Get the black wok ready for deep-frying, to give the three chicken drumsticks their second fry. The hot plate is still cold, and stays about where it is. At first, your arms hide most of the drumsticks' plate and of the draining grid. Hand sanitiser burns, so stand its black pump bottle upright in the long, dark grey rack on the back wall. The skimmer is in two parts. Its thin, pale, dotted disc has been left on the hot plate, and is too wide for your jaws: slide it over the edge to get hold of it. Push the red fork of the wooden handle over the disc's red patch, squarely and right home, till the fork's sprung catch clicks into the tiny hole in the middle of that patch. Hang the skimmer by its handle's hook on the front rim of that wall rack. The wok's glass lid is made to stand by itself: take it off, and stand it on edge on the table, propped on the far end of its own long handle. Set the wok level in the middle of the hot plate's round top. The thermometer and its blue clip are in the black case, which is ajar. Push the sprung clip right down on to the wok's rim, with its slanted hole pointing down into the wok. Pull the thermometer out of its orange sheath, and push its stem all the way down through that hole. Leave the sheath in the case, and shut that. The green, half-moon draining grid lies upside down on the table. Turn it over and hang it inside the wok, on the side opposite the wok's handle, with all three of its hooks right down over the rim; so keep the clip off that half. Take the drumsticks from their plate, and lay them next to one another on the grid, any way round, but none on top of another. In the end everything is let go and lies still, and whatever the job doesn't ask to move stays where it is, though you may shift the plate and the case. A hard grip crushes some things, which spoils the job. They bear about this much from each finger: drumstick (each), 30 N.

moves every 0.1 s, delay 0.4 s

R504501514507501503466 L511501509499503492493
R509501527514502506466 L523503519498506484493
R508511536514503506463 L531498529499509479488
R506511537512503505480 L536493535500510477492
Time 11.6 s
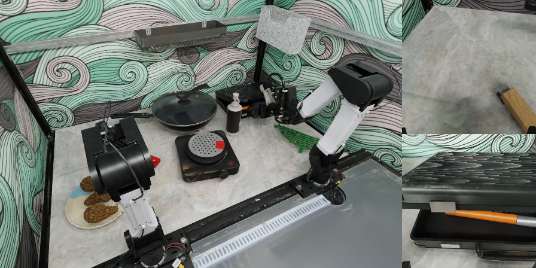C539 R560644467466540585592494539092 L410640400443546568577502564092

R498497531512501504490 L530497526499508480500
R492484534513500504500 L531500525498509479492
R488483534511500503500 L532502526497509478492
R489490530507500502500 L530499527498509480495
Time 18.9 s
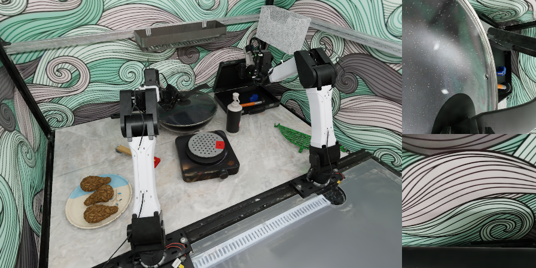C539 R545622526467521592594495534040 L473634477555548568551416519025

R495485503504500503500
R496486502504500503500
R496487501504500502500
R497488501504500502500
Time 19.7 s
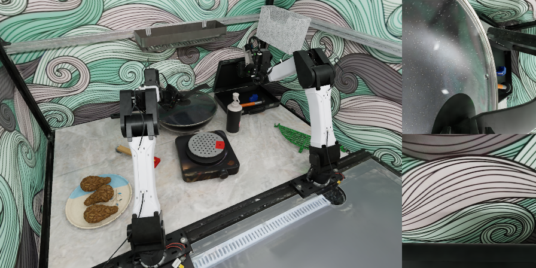C539 R544620527467519593594495534040 L473634477555548568551416518025

hold
hold
R501503499
R501503499
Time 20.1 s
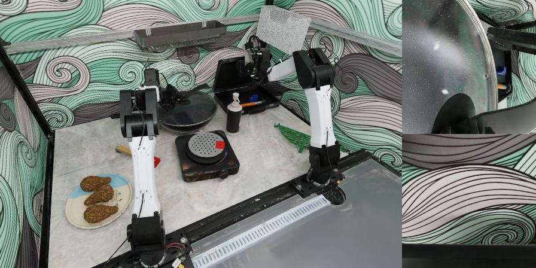C539 R543618527467516593594495534040 L473634477555548568551416518025

R501503499
R501503500
R501503499
R501503499
R501503500
R506499486500499500500 L500500500500500500476
R511495472501498500500 L500500500500500500476
R515492459501497500500 L500503499499500500490
R513487466502497500500 L500505498498500500494
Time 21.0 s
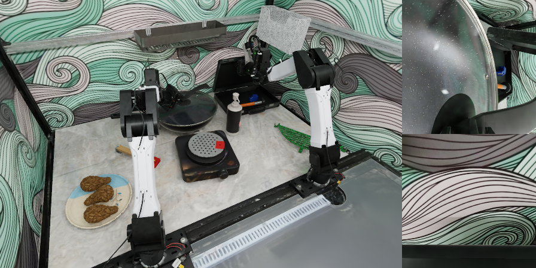C539 R543618527467515593594496534040 L473634477555548568551416518025

R507491467504491500507 L499505498498500500494
R503505464503485499507 L500505498499500500494
R501520461500482497500 L500505498
R503524460499481496506 L500505498
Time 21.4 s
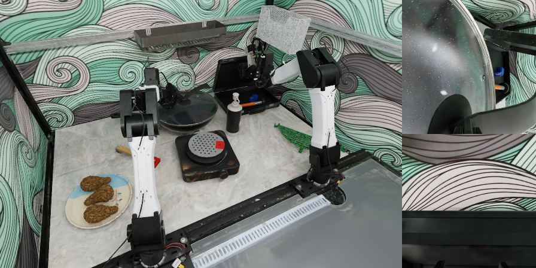C539 R546617518466515593594496535040 L474632478555547569551416517007

R503519459501480497506 L500505498
R503518454502479497500 L500505498
R501511465502484497500 L500505498
R501513464502484497507 L500505498
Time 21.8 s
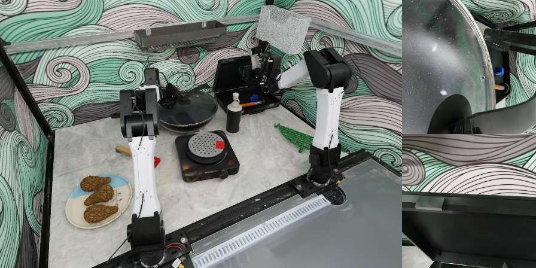C539 R546618509455512589589496546048 L474632478555547569551416517007

R502515461502483497507 L500505498
R505522454500481497500 L500505498
R505518464500484497500 L499505498
R503518463500483497507 L500505498
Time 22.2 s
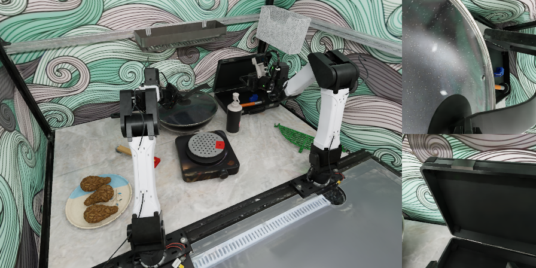C539 R548623497440511579579494561055 L474632478555547569551416517007

R502519459501482498507 L500505498
R504525452500480497500 L500505498
R504521461499484497500 L500505498
R503519461500484498506 L500505498
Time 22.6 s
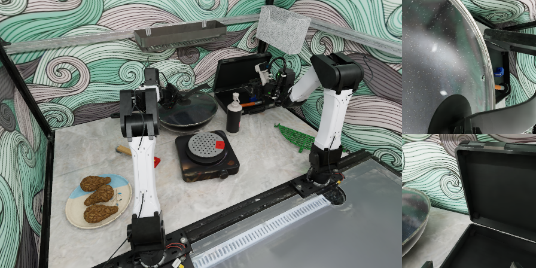C539 R549628488431512571571493570060 L474632478555547569551416517007

R503520457500483498506 L500505498
R505526451498481498500 L500505498
R505522461498485498500 L500505498
R504521460499484498507 L500505498
